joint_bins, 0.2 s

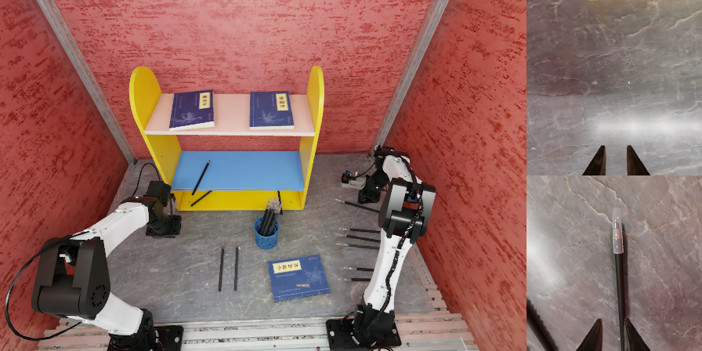R joints -18 131 110 -67 -10 -83, 437 -422 58, 8 15 -98, 90 -44 1, 19. L joints -5 89 56 -44 -1 -4, 309 283 75, 23 0 -97, -1 -100 0, 18. Camera -125 -22 855, 66 -2 -75, -3 -100 0

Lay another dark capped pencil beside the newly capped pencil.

127 134 135 126 127 124 52 128 128 128 128 128 128 53
